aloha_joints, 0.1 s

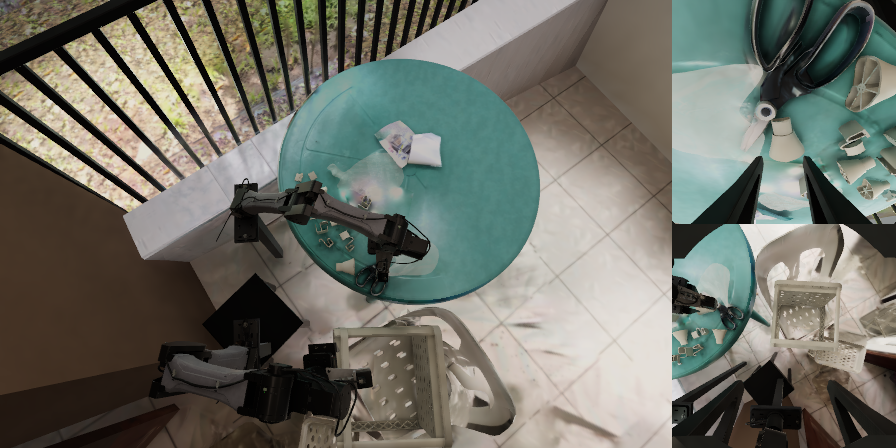R joints -13 77 99 -85 -6 -12, 274 -268 314, 44 3 -90, 3 -100 -2, 92. L joints -22 142 131 -81 -4 76, 444 67 65, 1 9 -100, -99 14 1, 44. Camera 279 -166 1180, 2 27 -96, 100 -7 0
[-0.392, 2.471, 2.288, -1.407, -0.078, 1.321, 0.48, -0.221, 1.348, 1.721, -1.488, -0.110, -0.211, 1.00]

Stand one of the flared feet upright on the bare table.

[-0.392, 2.475, 2.244, -1.362, -0.078, 1.318, 0.47, -0.221, 1.348, 1.721, -1.488, -0.110, -0.211, 1.00]
